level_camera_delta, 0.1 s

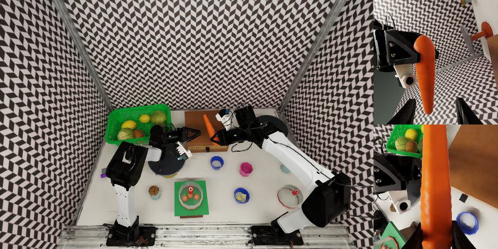R 117 654 452, -63 70 34, 75 43 51, 31. L 38 662 490, 99 -13 9, 7 87 49, 50. Camera 892, -1 77 63, 100 2 0

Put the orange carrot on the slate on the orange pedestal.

R500500500500500500469 L495485495504500498501
